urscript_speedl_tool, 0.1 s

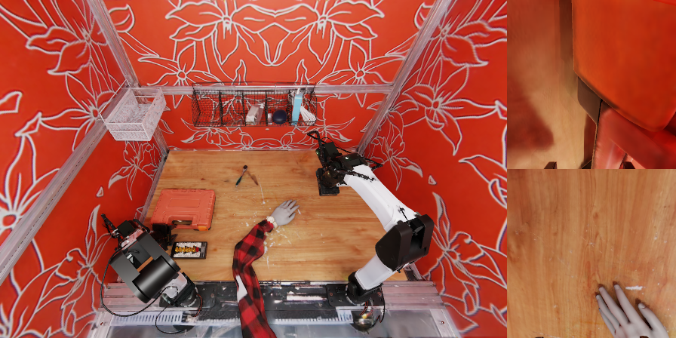R 280 692 481, 6 94 33, 5 33 -94, 56. L -343 847 362, 30 72 63, -4 -65 76, 39. Camera 882, 0 77 64, 100 0 0

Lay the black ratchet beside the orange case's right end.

speedl(in_tool([0.000, 0.000, 0.000, 0.00, 0.00, 0.00]), a=5) # right
rq_move(101) # right
speedl(in_tool([0.000, -0.004, 0.001, 0.03, -0.01, -0.01]), a=5) # left
rq_move(147) # left
